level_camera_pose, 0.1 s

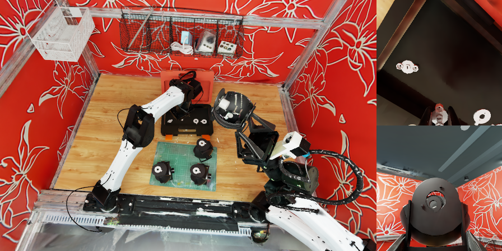R 147 401 257, -61 -70 37, 52 -1 85, 59. L -19 841 585, -10 98 16, 79 -3 61, 17. Camera 897, 2 84 54, 100 -2 0
R537600314439430537552499585059 L495710396490598516579497561017

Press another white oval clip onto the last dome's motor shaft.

R537600314439430537552499585048 L497687386517597514583478552012
